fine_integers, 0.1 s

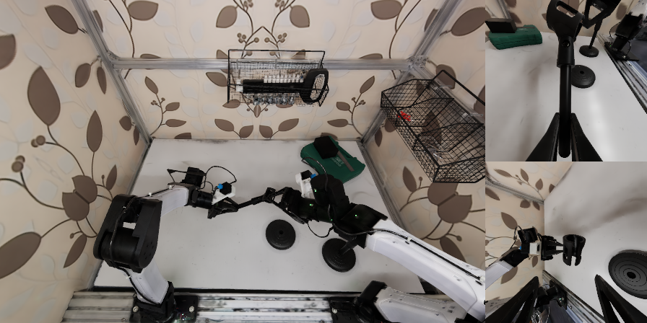R 264 -46 202, 45 69 -57, -3 -62 -78, 79. L 302 98 97, -2 -90 -44, -100 -1 6, 16. Camera -55 62 802, 63 1 -77, 1 -100 0
26387,-4586,20230,-22011,2812,-5095,7902,30190,9793,9739,15571,-14843,9076,1567

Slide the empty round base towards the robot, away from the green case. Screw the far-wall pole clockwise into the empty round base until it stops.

28575,-2215,19350,-21663,2854,-5405,7856,30524,9560,11632,15056,-15010,9742,0
